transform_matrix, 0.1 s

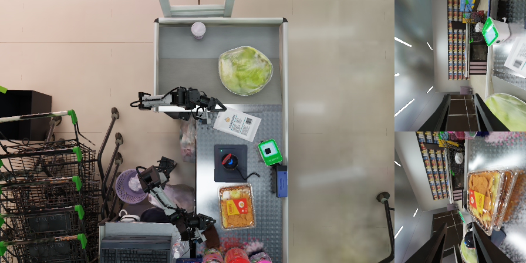R 358 -336 224, 88 34 -32, -30 -10 -95, 44. L 209 247 274, 100 0 -5, -5 -2 -100, 42. Camera 159 61 1976, -3 2 -100, 94 35 -2
right matrix: 0.354 -0.304 0.884 0.358 -0.935 -0.104 0.339 -0.336 -0.011 -0.947 -0.321 0.224; gripper: 0.044
left matrix: 0.005 -0.049 0.999 0.209 -1.000 -0.025 0.003 0.247 0.025 -0.998 -0.049 0.274; gripper: 0.042

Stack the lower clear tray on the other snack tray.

right matrix: 0.355 -0.311 0.882 0.357 -0.935 -0.101 0.341 -0.335 -0.017 -0.945 -0.327 0.222; gripper: 0.045
left matrix: 0.005 -0.072 0.997 0.210 -1.000 -0.029 0.003 0.247 0.029 -0.997 -0.072 0.269
